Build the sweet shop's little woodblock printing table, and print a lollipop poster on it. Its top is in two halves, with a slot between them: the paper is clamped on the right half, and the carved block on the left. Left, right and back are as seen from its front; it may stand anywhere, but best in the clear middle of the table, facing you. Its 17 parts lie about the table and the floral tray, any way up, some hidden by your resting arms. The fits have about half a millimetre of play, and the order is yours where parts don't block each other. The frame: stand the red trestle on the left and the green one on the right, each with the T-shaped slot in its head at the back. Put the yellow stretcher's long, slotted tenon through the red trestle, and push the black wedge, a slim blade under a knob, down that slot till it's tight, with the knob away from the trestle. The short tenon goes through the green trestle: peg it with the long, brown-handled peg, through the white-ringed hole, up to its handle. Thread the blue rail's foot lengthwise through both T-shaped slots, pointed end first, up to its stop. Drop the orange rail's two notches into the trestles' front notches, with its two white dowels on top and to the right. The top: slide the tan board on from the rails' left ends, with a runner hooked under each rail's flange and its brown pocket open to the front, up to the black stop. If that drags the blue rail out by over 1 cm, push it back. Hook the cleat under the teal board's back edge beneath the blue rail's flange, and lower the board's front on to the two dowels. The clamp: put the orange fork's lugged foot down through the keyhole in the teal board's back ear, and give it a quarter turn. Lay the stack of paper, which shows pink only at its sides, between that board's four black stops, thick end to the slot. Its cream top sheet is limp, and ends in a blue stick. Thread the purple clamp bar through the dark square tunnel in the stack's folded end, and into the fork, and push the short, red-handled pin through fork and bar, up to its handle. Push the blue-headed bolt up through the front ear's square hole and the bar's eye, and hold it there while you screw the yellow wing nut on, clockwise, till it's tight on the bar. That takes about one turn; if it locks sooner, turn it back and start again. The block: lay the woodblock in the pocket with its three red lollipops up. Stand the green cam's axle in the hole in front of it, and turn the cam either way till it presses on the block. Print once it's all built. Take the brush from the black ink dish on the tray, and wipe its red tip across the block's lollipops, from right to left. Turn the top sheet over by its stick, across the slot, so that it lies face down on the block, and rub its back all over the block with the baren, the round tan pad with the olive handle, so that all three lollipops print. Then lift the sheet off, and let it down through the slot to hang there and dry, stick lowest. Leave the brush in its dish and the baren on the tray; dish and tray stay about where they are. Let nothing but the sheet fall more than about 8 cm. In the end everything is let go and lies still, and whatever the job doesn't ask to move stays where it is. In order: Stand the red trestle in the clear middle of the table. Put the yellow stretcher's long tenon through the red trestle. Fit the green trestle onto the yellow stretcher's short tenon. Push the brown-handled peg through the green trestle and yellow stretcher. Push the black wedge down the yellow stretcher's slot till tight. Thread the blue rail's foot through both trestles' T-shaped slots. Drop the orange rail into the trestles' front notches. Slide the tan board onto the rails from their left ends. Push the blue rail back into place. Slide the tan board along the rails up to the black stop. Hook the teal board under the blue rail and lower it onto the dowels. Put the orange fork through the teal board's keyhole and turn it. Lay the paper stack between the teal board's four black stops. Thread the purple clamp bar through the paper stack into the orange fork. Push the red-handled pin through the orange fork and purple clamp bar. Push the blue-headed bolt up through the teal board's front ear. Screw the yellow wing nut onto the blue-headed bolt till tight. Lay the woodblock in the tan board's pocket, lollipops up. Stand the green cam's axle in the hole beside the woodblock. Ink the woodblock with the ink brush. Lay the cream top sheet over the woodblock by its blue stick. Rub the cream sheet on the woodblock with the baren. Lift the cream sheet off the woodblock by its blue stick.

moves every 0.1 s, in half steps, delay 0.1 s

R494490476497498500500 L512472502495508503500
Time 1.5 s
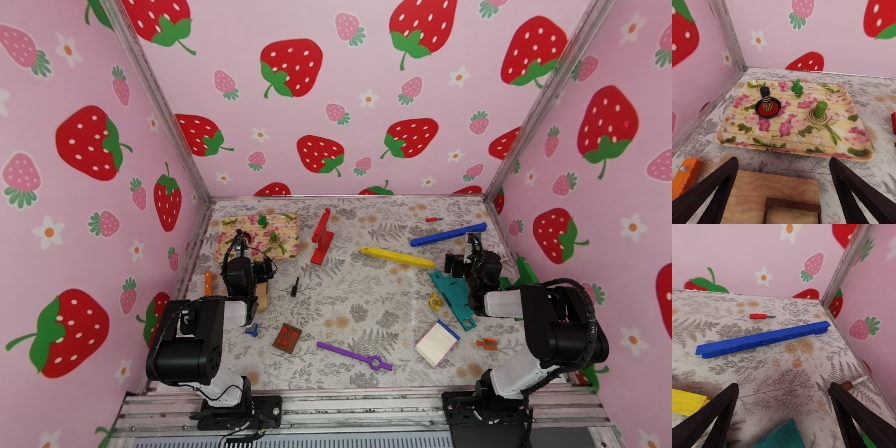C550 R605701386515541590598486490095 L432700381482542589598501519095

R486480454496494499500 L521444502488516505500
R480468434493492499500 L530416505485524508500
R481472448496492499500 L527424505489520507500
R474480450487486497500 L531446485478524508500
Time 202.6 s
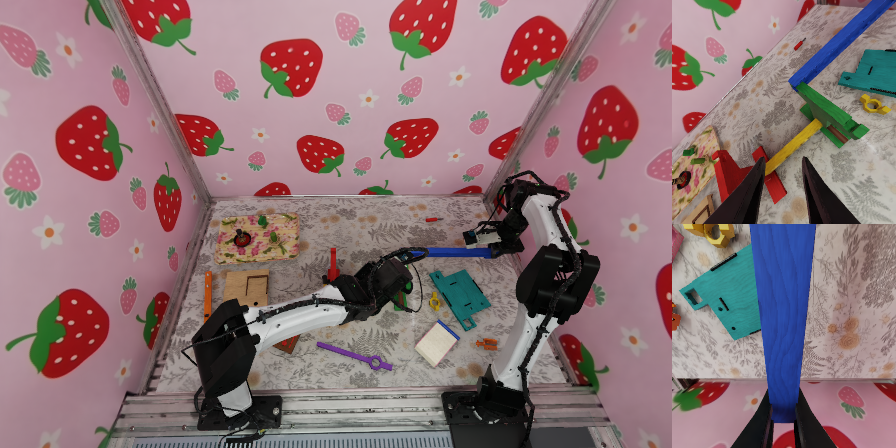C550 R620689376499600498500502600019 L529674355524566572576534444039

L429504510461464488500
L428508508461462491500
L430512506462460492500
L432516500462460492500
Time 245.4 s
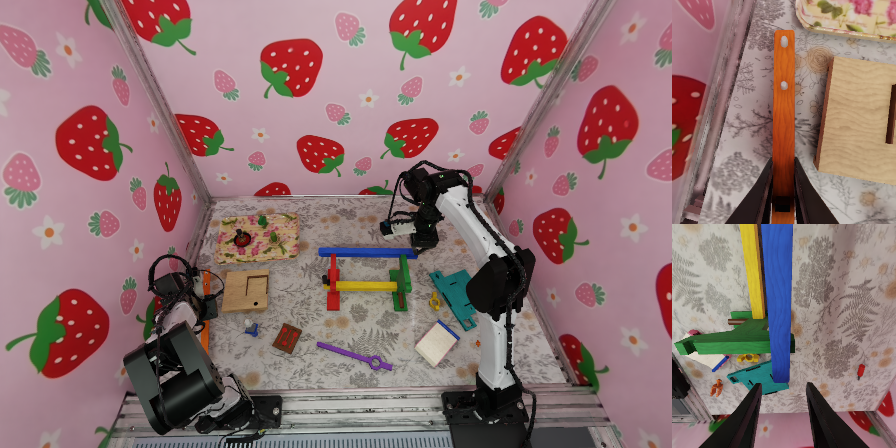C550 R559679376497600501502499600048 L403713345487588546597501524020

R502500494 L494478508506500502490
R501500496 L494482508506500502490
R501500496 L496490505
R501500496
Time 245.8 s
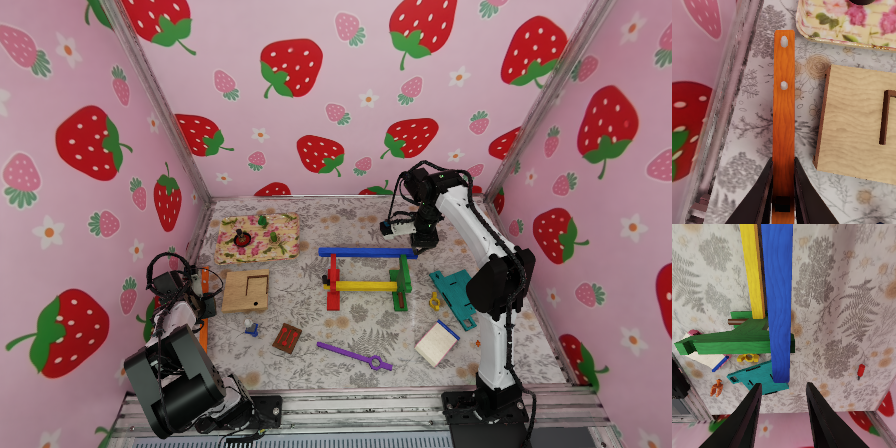C550 R559679376497600501502499600048 L403710346486587548597502524020

R501500496
R501500496
R502500494
R513470485505512504500 L519460521504512501490
R526438472512526510500 L536422538507522504490
R532424465517534514500 L550406550507530504490
R533414467523538517500 L558418546506534502490
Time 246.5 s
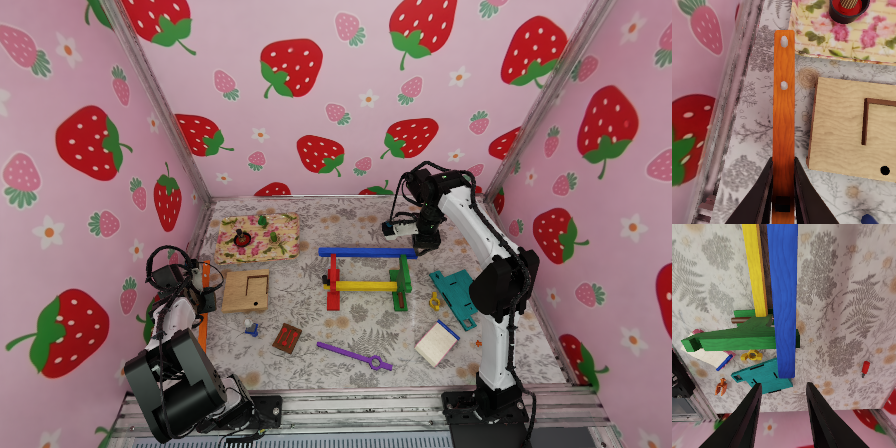C550 R563675373496600502509498600048 L405699352488584553598504517020

R523424475524538518500 L562448532498532499490
R509456492517528514500 L548482509493522496490
R507470498516528516500 L551482511491524498490
R507470501519530518500 L555474518493528499490
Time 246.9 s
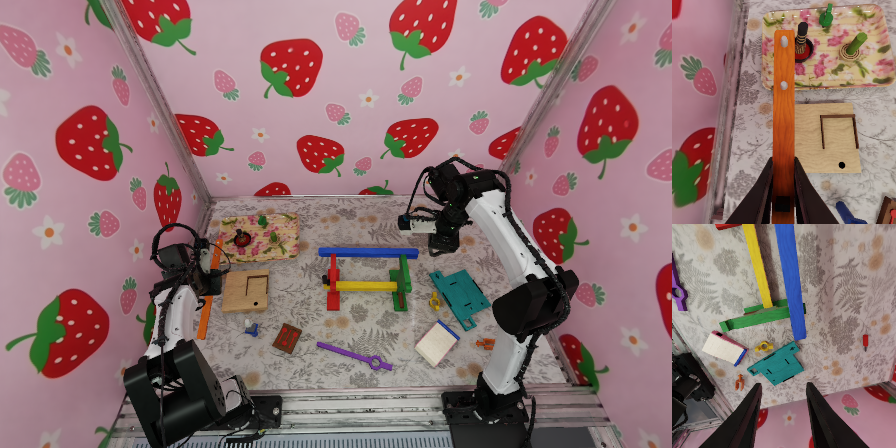C550 R567666366493599508523494597048 L413691357495583555600504504020

R514462496523534519500 L568462531497534500490
R513452500532538521500 L574464533497536500490
R509452505536538522500 L575476529494536500490
R507460514538538524500 L574484523493536499490
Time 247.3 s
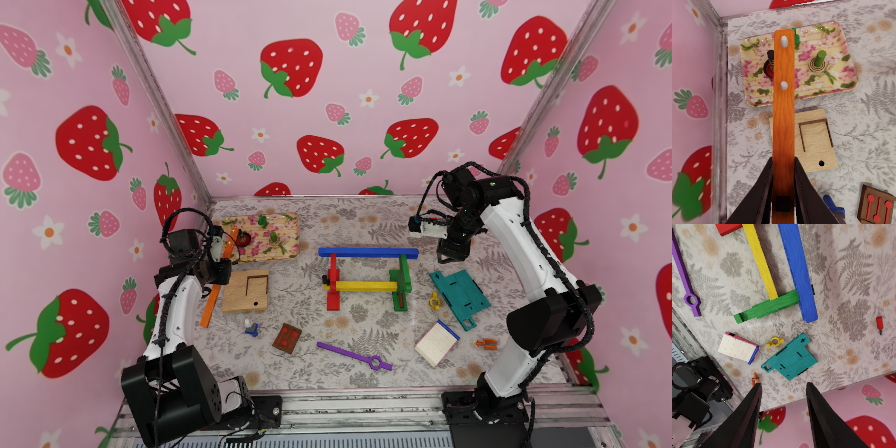C550 R572663357490599508538496592048 L424682364503582558599506487020

R503468524539538525500 L576484522493536499490
R503470534543538526500 L577482520493536499490
R499470541546538526500 L577484520493536499490
R497470547551538527500 L581486516494536500490
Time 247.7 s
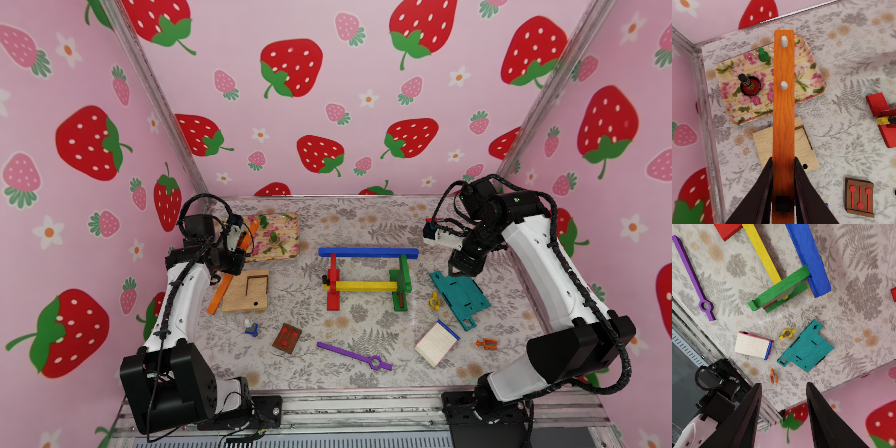C550 R576662347487599510554498584048 L436675368513582556595506469020

R498472548551538527500 L583490513493536502490
R499474551551538527500 L582492511492536501490
R499474551551538527500 L583492510493536502490
R499476551552538528500 L583494507493536502490
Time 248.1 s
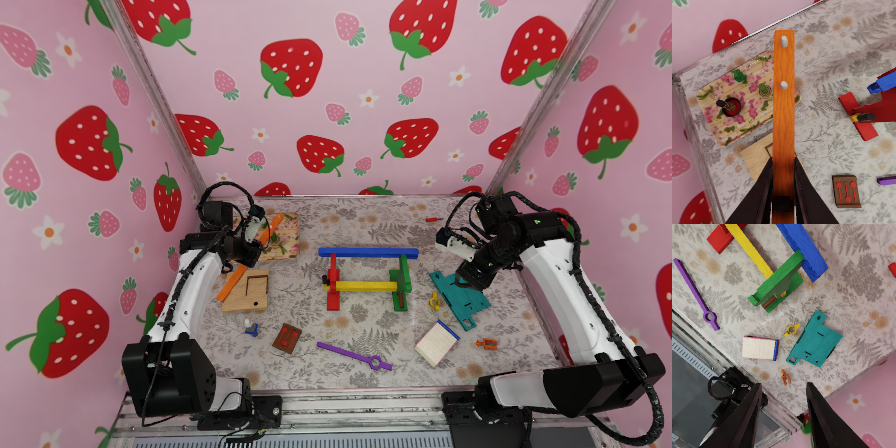C550 R579663340484597518568498573048 L449671371523582553588507452020

R497476553551536527500 L584498503493534502490
R499476554552536528500 L585498501494536500490
R498478556553536527500 L587500500493536502490
R499478554552536525500 L585500498493536502490
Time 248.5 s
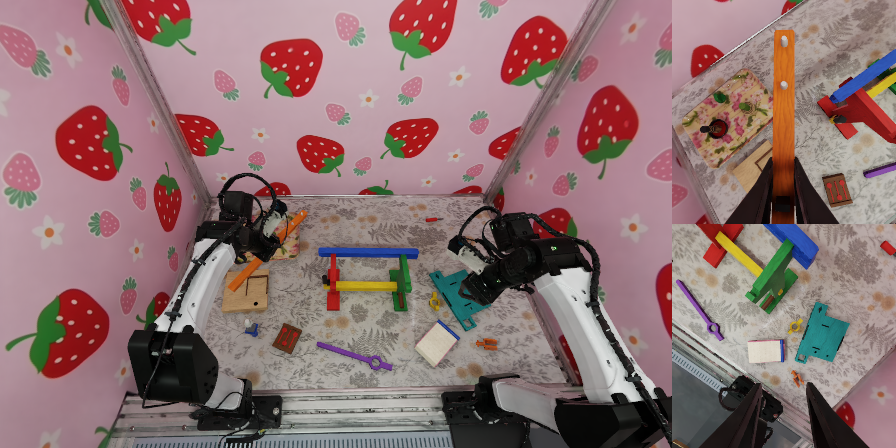C550 R581666334480595525580501560048 L462667372531582548578507437020

R496466551554532522500 L589502494493536502490
R497456550557528522500 L589506491493536502490
R497450547557524519500 L587508487492536501490
R492442550561512512500 L587510484493536502490
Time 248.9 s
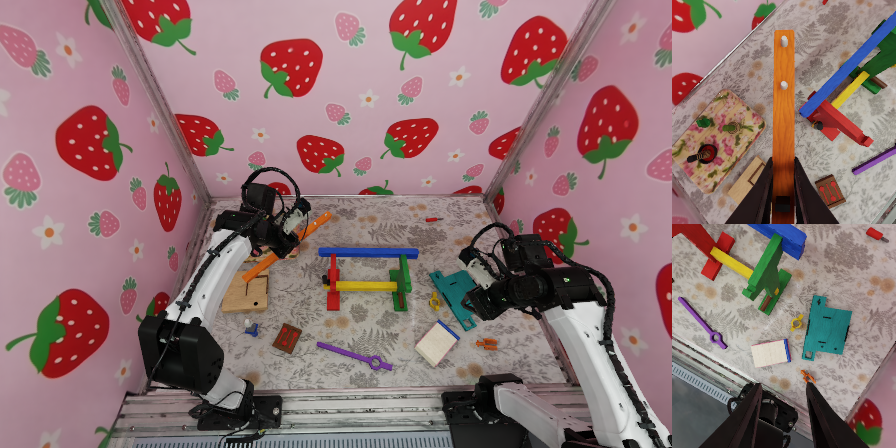C550 R582667328479591535587502549048 L477665372539582541565507424020

R482436555566500503500 L588512483493536502490
R478434560568492497500 L588514480493536502490
R472440573570490494500 L590516477493536502490
R471444588572492495500 L588518473492536504490
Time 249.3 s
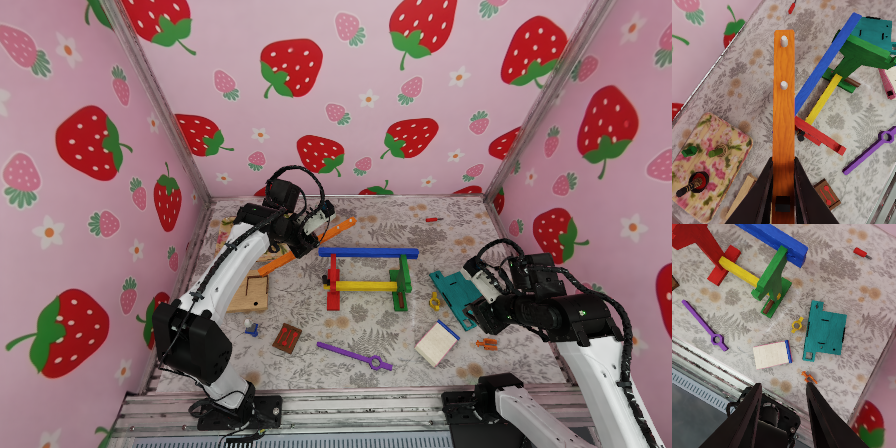C550 R580665323478586546584493553048 L491663369545583533551507414020

R466444597574492497500 L588520470492536504490
R456444605574494502500 L588524467492536504490
R445438608579494506500 L585528464492536504490
R439432610579494512500 L585532461492536504490
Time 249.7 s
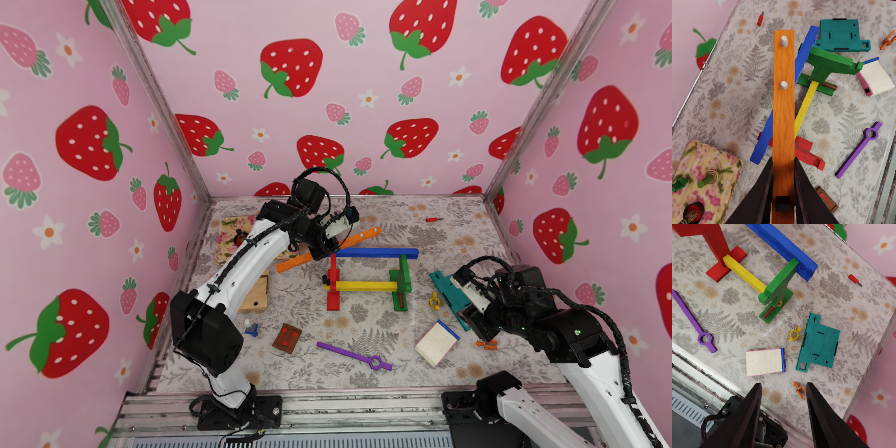C550 R576668325479582554576480561048 L505664364549584524534507406020

R451424602572500516500 L557528472492526504490
R442420597573502522500 L557532470493526505490
R427420593575498526500 L561536465493528505490
R411428587576494530500 L574540458493532505490
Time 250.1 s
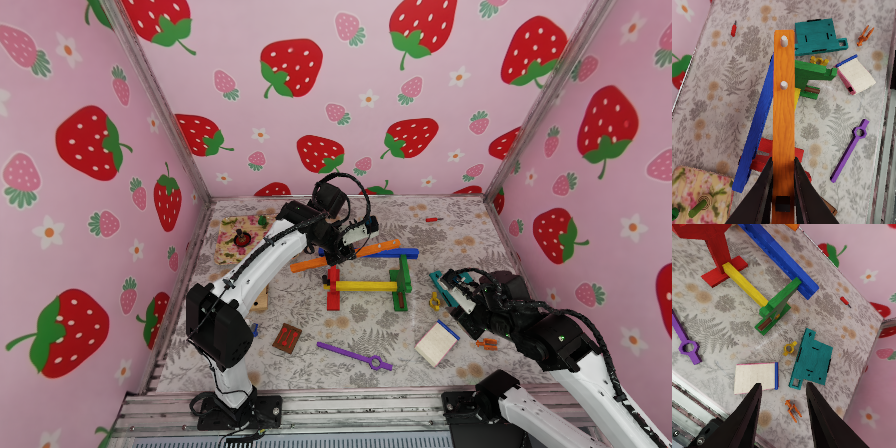C550 R571671330477575562570468564048 L514665360551584517522506403020

R428420583568500531500 L560538466493526505490
R420414576569502540500 L552548466491524505490
R406410568572500545500 L550556466491524508490
R391424558572496548500 L560566459489528509490
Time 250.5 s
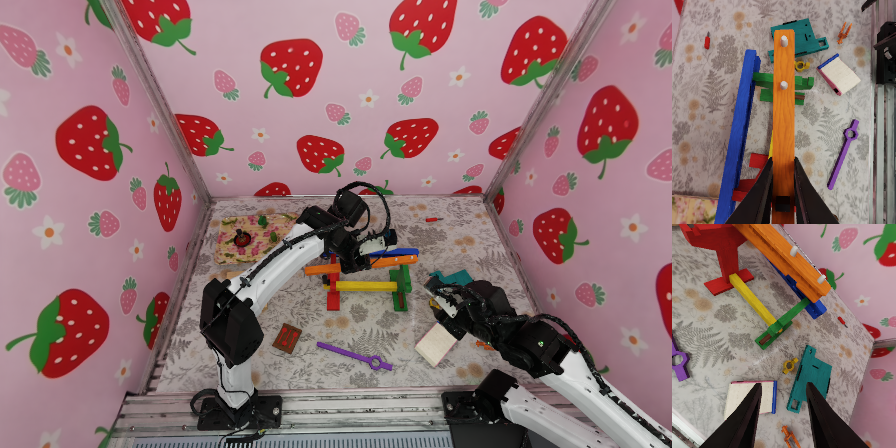C550 R562675333472566570565460564048 L524669354551586509509504401020

R390426544567496554500 L548566467491524508490
R389420535565500563500 L528562479494516508490
R389416527563500568500 L508554494496508505490
R409408528554504566500 L503548500496504505490
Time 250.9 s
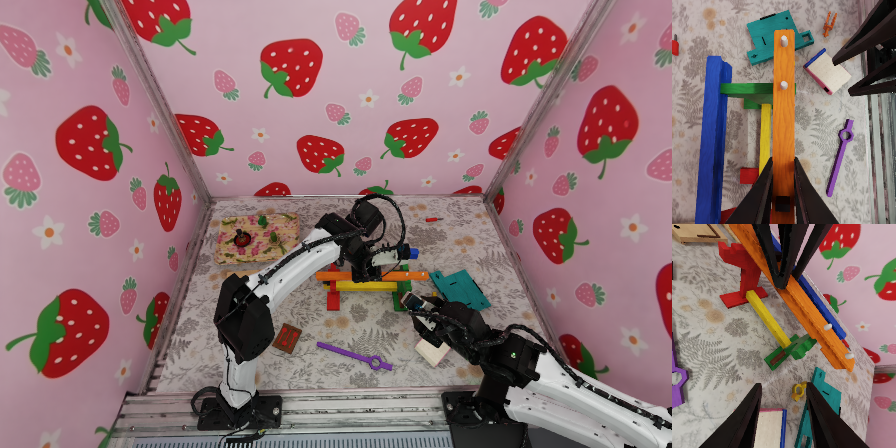C550 R550683331462555575559452565048 L530676350549587502500502400020

R418408517549504570500 L501540498496504505490
R419412503545502574500 L503532500
R417428487539498575500 L503530500
R430420493533502572500 L501532498496502505490
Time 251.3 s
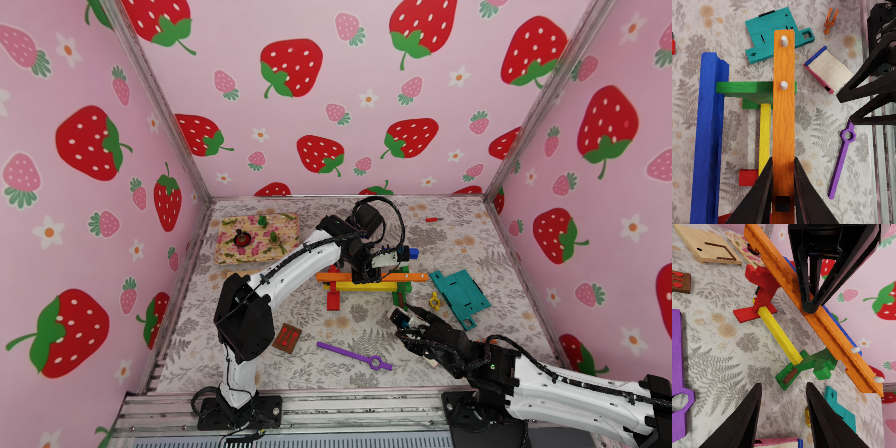C550 R541688327453544577557449564048 L530677350549587502500503400020

R436416504527506570500 L500532500496502505490
R443412509523508569500 L498530499496502505490
R447416507520506566500 L498524499
R452420507517504564500 L501512498
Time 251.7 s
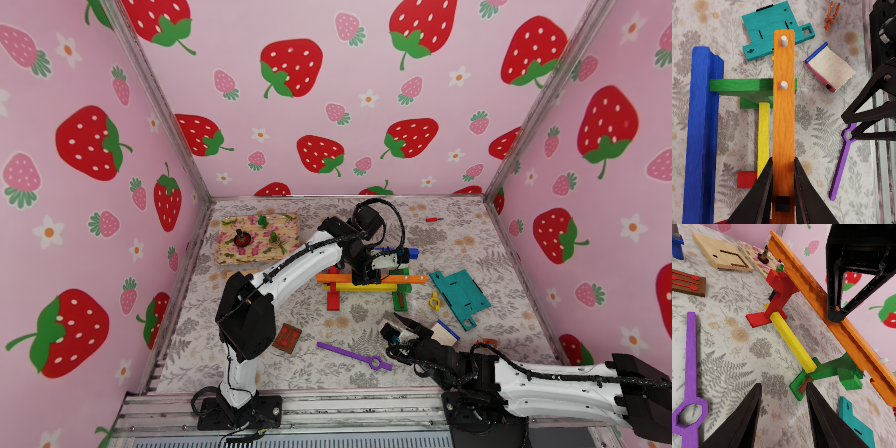C550 R536693325451540577557448563048 L530680350547588500499501400020

R455418507515504563500
R457416508514504561500
R458414506512504560500
R461416506512504557500
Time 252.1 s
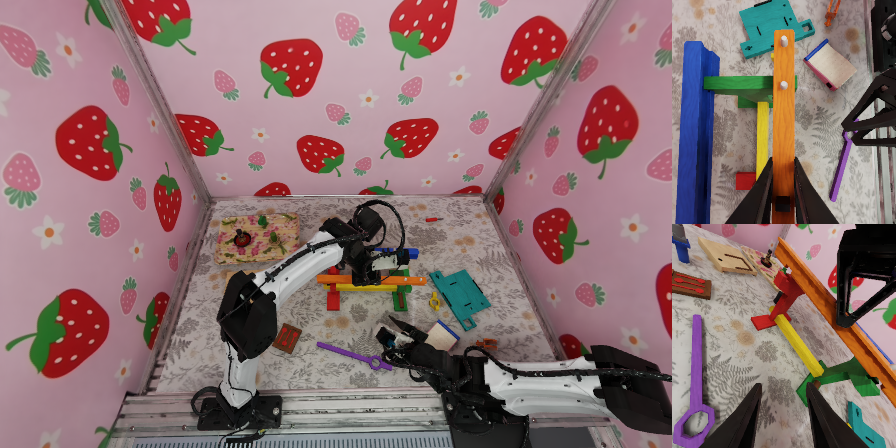C550 R533695325449538577557449564048 L530681350547588500498501400020

R464420506512504557500
R465424504512504554500
R468422507512504554500
R469414508512504554500
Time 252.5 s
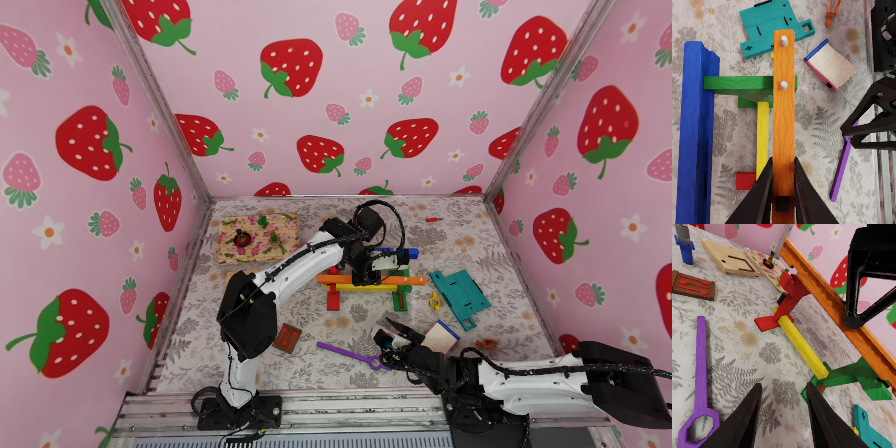C550 R531697324448538576557449564048 L530681350547588500498501400020

R471410510510506556500
R472410508512506554500
R474412509510506553500
R474412509510506553500
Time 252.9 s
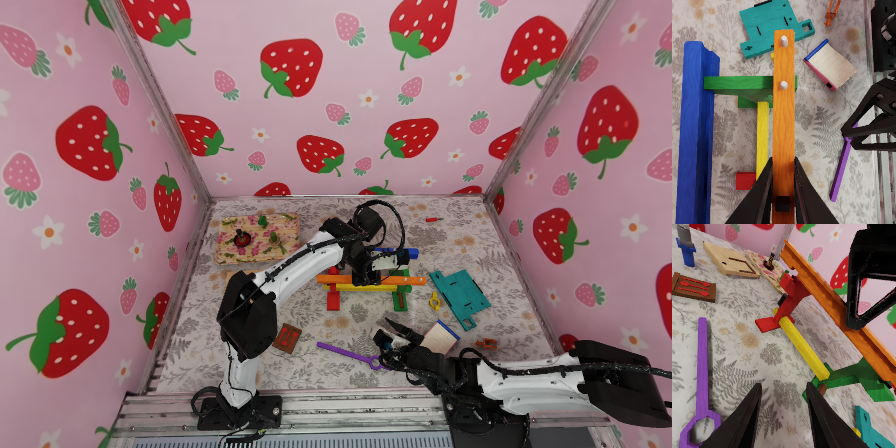C550 R531696324447537577558450564048 L530681350547588500498501400020

R474416509510504550500
R475420508510504547500
R476426506511502543500
R478432505509500539500
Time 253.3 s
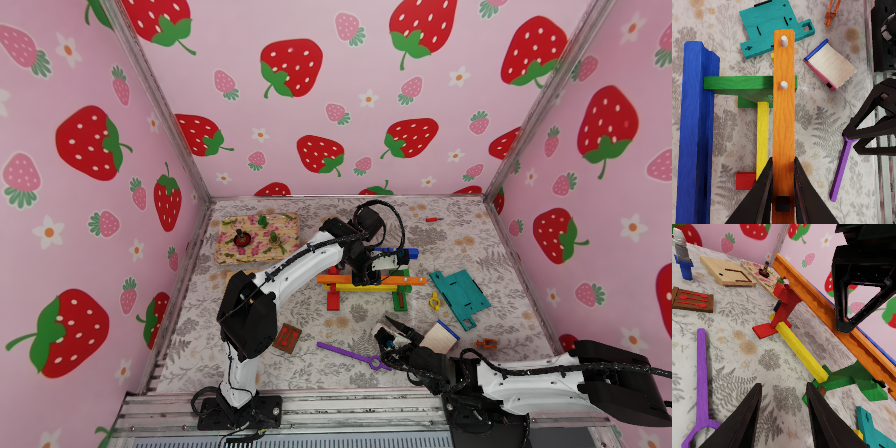C550 R530693325447532578563453562048 L530681350547588500498501400020

R481440505509500533500
R483448504507500529500
R485456503506500524500
R487464502505498519500
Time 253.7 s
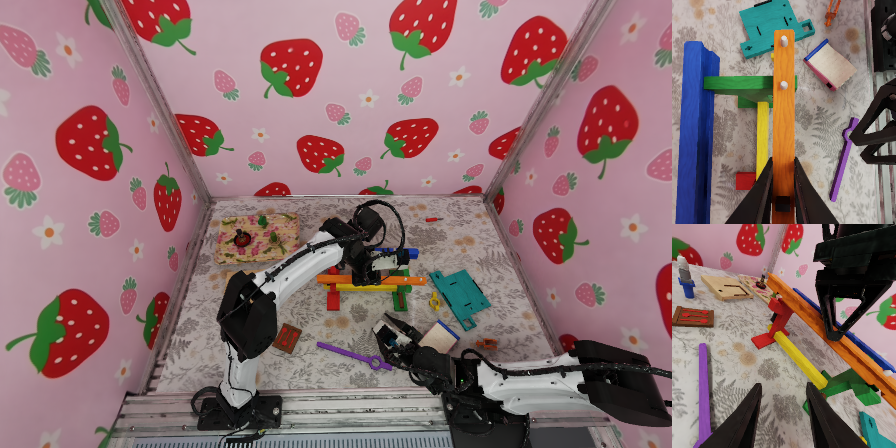C550 R529689325445526579567458561048 L530681350547588500498501400020

R492474501504498514500
R494482500502498510500
R496490499
R497496500
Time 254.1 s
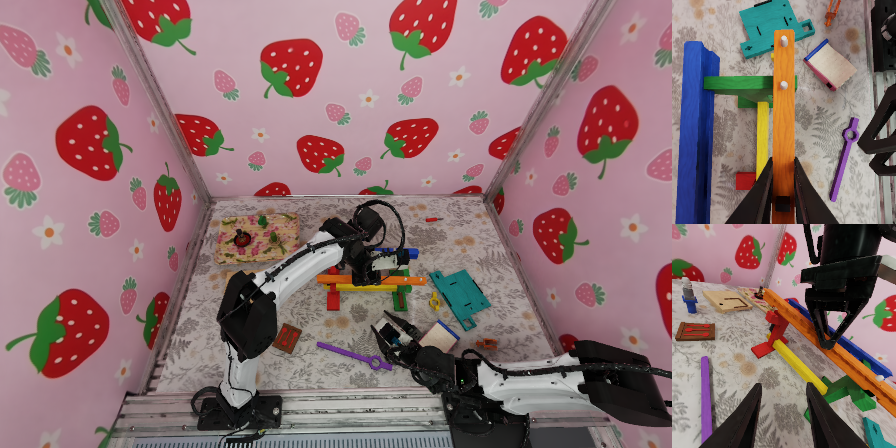C550 R528686325443521580570461560048 L530681350547588500498501400020

hold
hold
hold
hold
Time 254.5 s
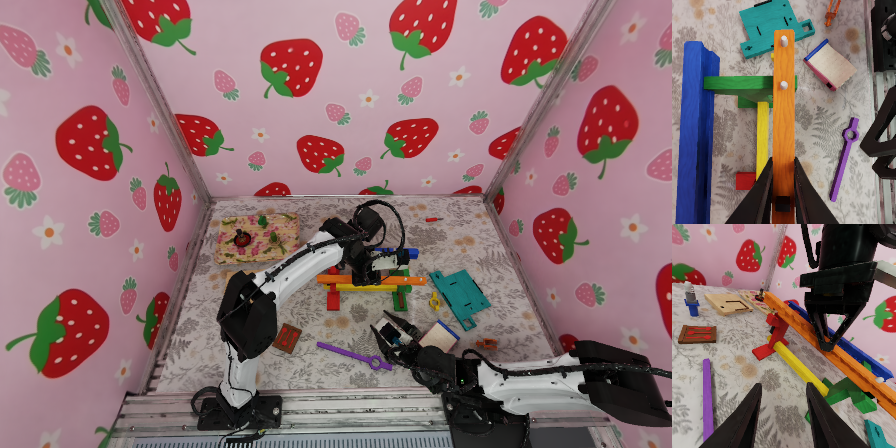C550 R528685325442520579570462561048 L530681350547588500498501400020

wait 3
L497504500
L496508502
L496512502
L496518502500500497490
L497520500500502500490
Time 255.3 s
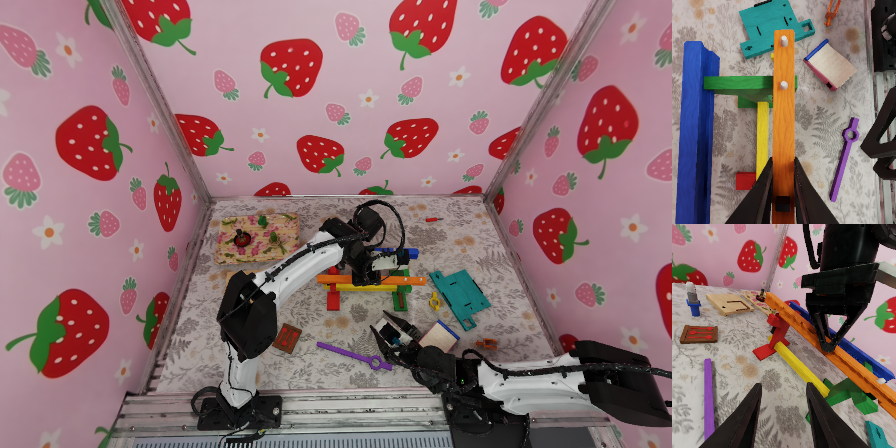C550 R527685325442520579569462561048 L530682350547588500498501400020

L498518499500502503490
L504512498
L507512498
L500514503500500500490
